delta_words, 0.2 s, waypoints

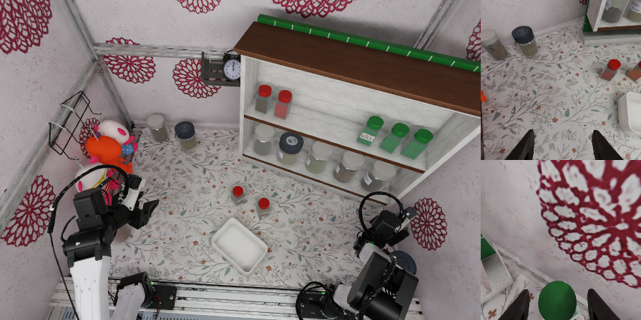R 575 868 331, 82 38 44, 47 -1 -88, 54. L -272 714 342, 38 56 74, 88 1 -47, 57. Camera 982, 1 82 57, 100 -1 0

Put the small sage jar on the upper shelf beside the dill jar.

R right 5 down 35 away 5 tipaway 0 open 20 L up 1 tipaway 0 open 1
